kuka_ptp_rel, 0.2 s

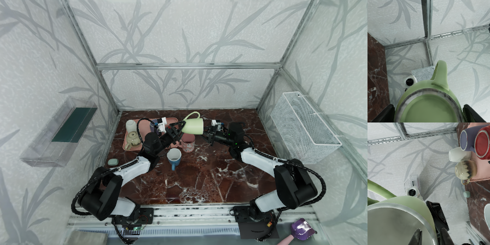R joints 23 86 45 35 -43 94, 344 -36 251, 40 91 -8, -16 -1 -99, 17. L joints -28 81 38 51 20 -84, 349 47 286, 64 -76 12, -20 -1 98, 69. Camera -128 51 889, 64 -1 -77, -2 -100 0

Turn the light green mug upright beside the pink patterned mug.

R: PTP_REL {A1 0.03, A2 -0.08, A3 0.01, A4 -0.45, A5 0.07, A6 0.63}
R: GRIP(0.0)
L: PTP_REL {A1 0.26, A2 0.04, A3 0.05, A4 0.19, A5 0.28, A6 0.53}
L: GRIP(27.7)
